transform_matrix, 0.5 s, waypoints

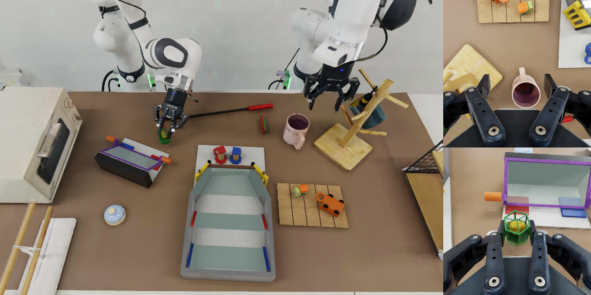R 421 -204 70, 74 -31 -60, -37 -93 3, 36. L 480 306 271, 18 -1 -98, -8 -100 0, 73. Camera 1060 -9 886, -58 1 -82, 1 100 1
right matrix: 0.567 -0.365 0.738 0.421 -0.193 -0.930 -0.312 -0.204 0.801 0.034 -0.598 0.070; gripper: 0.036
left matrix: 0.980 -0.079 0.182 0.480 -0.078 -0.997 -0.011 0.306 0.183 -0.003 -0.983 0.271; gripper: 0.073

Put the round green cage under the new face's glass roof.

right matrix: 0.567 -0.383 0.730 0.403 -0.242 -0.924 -0.297 -0.254 0.788 -0.008 -0.616 0.071; gripper: 0.000
left matrix: 0.980 -0.079 0.182 0.480 -0.079 -0.997 -0.012 0.306 0.183 -0.003 -0.983 0.271; gripper: 0.072
